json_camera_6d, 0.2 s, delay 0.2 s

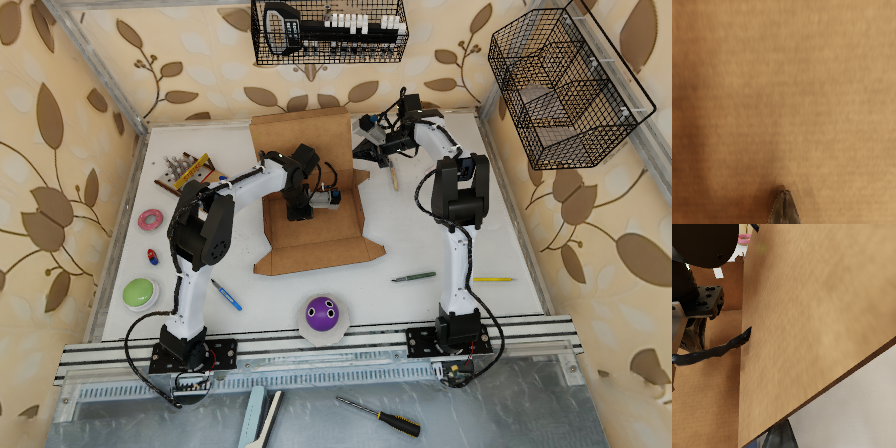R 50 -191 962, -91 21 36, -1 -88 47, 0. L -86 -23 1005, 17 44 88, 10 88 -46, 0. Camera 889, -1 -48 -88
{"right": {"position": [0.050, -0.191, 0.962], "rotation": [-0.419, -0.423, -0.803, -0.011, -0.882, 0.470], "gripper": 0.000}, "left": {"position": [-0.086, -0.023, 1.005], "rotation": [0.980, -0.169, -0.109, 0.101, 0.882, -0.459], "gripper": 0.000}}

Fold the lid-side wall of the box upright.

{"right": {"position": [0.045, -0.185, 0.922], "rotation": [-0.368, -0.420, -0.829, -0.040, -0.884, 0.466], "gripper": 0.001}, "left": {"position": [-0.080, -0.013, 1.017], "rotation": [0.979, -0.168, -0.116, 0.096, 0.878, -0.469], "gripper": 0.000}}
